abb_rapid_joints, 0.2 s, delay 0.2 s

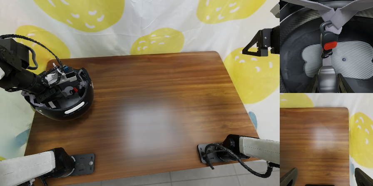R joints -12 78 97 -84 -6 -10, 277 -349 298, 44 2 -90, 0 -100 -2, 94. L joints 13 83 60 -62 13 74, 260 335 105, 13 -19 -97, -87 -49 -2, 33. Camera 19 55 580, 43 -7 -90, -8 -100 4
T_ROB_R: MoveAbsJ [-12.0,77.8,97.4,-84.2,-6.4,-10.5], vmax, fine, tool0;
T_ROB_R: g_MoveTo 94.0;
T_ROB_L: MoveAbsJ [13.3,83.1,60.4,-62.2,12.5,74.1], vmax, fine, tool0;
T_ROB_L: g_MoveTo 32.6;

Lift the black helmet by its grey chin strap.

T_ROB_L: MoveAbsJ [11.6,75.0,79.3,-78.7,16.3,72.2], vmax, fine, tool0;
T_ROB_L: g_MoveTo 0.0;
